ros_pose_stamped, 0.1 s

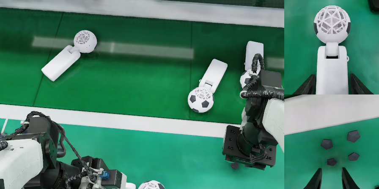R 239 -198 31, -2 1 -100, -18 -98 0, 33. L 141 83 24, 1 -70 -71, -100 0 -2, 58. Camera -20 -5 709, 52 5 -85, 10 -100 0
right_pose: {position: {x: 0.2386, y: -0.1979, z: 0.0311}, orientation: {x: -0.996, y: 0.090, z: 0.010, w: 0.002}}
right_gripper: {position: 0.0328}
left_pose: {position: {x: 0.1406, y: 0.0830, z: 0.0238}, orientation: {x: 0.649, y: -0.659, z: 0.276, w: 0.261}}
left_gripper: {position: 0.0585}

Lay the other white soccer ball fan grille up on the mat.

right_pose: {position: {x: 0.2389, y: -0.1980, z: 0.0311}, orientation: {x: -0.996, y: 0.090, z: 0.009, w: 0.002}}
right_gripper: {position: 0.0331}
left_pose: {position: {x: 0.1295, y: 0.0833, z: 0.0189}, orientation: {x: 0.653, y: -0.658, z: 0.260, w: 0.272}}
left_gripper: {position: 0.0603}
